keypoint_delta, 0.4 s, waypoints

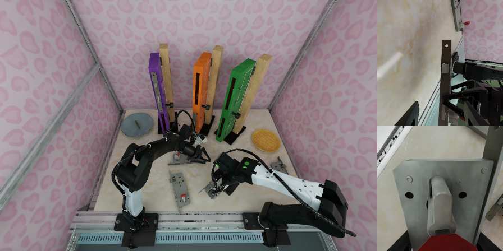R 152 782 262, -25 96 9, -63 -24 74, 68. L 91 749 367, 83 47 -31, 42 -88 -22, 50. Camera 883, 0 78 63, 100 0 0

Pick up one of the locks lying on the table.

R521476497452487565484488468 L509506488496494490501489479
